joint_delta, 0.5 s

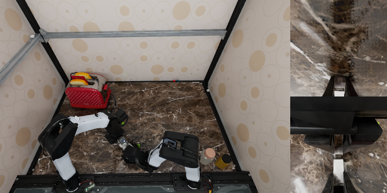R joints 73 107 32 38 23 15, 181 61 13, 59 59 -56, 71 -70 2, 17. L joints -39 103 61 -48 5 -84, 223 104 14, -6 -6 -100, 71 -71 0, 16. Camera -147 -57 867, 65 -1 -76, -2 -100 0

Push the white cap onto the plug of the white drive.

R501506499517506502493 L498501501502507498494
